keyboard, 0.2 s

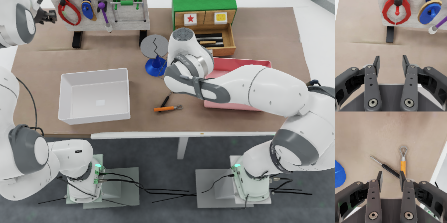R 23 973 516, -5 100 -4, 17 -3 -99, 35. L -497 767 717, -4 87 49, 100 0 8, 44. Camera 1110, -1 92 38, 100 1 0

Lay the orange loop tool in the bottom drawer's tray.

R> a8 f11 s15 j1 L> x1
